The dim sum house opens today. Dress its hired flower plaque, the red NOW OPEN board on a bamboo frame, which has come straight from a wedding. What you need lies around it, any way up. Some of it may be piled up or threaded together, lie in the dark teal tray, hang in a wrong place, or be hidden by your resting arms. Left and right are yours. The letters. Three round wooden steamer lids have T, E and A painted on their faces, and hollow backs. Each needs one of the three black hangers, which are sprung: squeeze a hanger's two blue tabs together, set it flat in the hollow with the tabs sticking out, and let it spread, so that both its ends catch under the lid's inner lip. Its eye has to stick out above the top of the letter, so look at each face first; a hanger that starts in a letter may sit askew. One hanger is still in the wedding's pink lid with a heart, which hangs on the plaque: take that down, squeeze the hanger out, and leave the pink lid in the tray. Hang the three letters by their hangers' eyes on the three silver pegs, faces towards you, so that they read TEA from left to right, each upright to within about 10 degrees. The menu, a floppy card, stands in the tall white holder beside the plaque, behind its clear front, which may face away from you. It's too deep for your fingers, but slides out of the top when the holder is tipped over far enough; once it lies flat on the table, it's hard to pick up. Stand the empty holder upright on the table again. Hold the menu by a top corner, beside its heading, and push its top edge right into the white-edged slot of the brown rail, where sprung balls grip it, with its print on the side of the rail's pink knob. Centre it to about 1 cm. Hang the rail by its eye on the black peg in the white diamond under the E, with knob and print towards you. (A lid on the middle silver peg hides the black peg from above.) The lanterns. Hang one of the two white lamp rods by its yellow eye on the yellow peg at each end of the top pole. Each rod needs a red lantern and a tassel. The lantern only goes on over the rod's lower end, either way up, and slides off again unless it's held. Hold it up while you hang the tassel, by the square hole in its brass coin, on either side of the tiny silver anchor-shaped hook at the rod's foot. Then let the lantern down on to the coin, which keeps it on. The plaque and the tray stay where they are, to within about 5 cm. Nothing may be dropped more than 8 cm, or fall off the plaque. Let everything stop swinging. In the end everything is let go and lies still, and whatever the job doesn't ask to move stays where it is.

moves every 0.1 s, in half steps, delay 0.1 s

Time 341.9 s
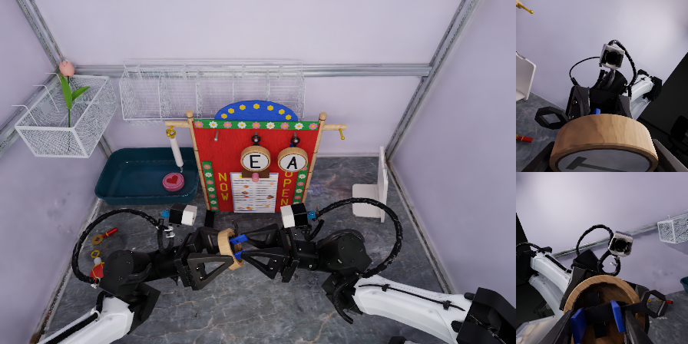C548 R493616312403474501493530595040 L489622314596475513498445416078

L501498496
L501498496
L501498496
hold
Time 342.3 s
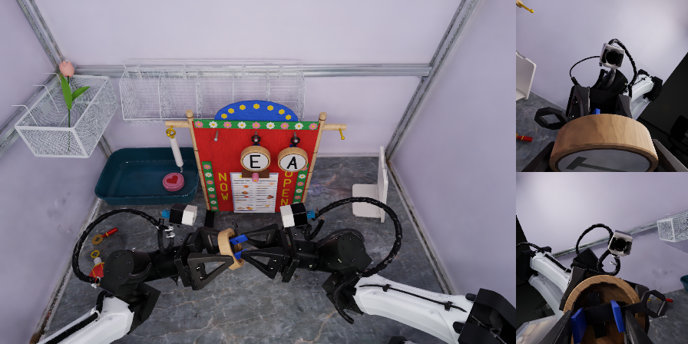C548 R493616312403475501493531595040 L489622314596476513497445416078

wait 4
R503498504501502506490
R506496503501500510490
R504500503499500508490
R502506502499498504490
